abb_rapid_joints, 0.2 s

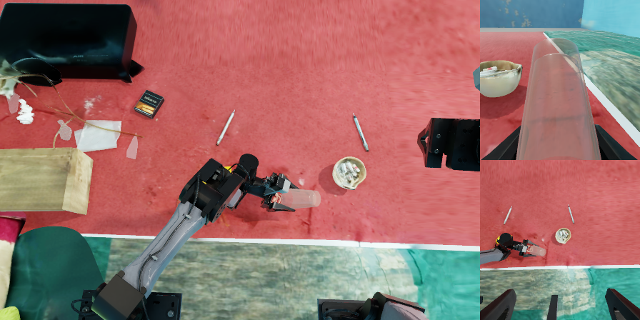R joints -14 76 99 -83 -6 -11, 276 -297 618, 50 -1 -86, -2 -100 -1, 92. L joints -32 195 111 61 72 22, 317 -132 62, -27 -95 -13, -96 27 2, 64. Camera 50 21 1105, 35 1 -94, 4 -100 0
T_ROB_R: MoveAbsJ [-14.3,75.7,99.0,-83.1,-6.1,-10.9], vmax, fine, tool0;
T_ROB_R: g_MoveTo 92.0;
T_ROB_L: MoveAbsJ [-31.5,195.1,111.4,60.9,72.0,21.5], vmax, fine, tool0;
T_ROB_L: g_MoveTo 63.7;

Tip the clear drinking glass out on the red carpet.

T_ROB_L: MoveAbsJ [-33.2,183.3,100.1,43.1,66.5,36.7], vmax, fine, tool0;
T_ROB_L: g_MoveTo 39.8;
